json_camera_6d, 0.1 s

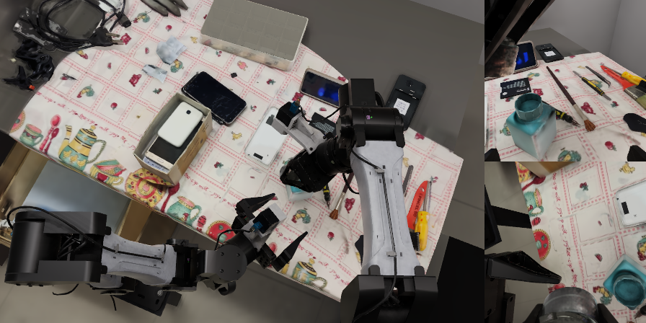R 93 21 878, -53 27 80, 64 -50 59, 39. L 83 107 914, 76 -50 41, 62 74 -26, 93. Camera 1026, 0 -33 -94
{"right": {"position": [0.093, 0.021, 0.878], "rotation": [-0.555, -0.826, -0.094, 0.639, -0.496, 0.588], "gripper": 0.039}, "left": {"position": [0.083, 0.107, 0.914], "rotation": [0.170, -0.455, -0.874, 0.622, 0.738, -0.263], "gripper": 0.093}}

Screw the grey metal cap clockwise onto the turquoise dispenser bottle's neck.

{"right": {"position": [0.105, 0.023, 0.896], "rotation": [-0.705, -0.709, 0.009, 0.619, -0.610, 0.495], "gripper": 0.035}, "left": {"position": [0.089, 0.094, 0.921], "rotation": [0.083, -0.490, -0.868, 0.803, 0.549, -0.234], "gripper": 0.094}}
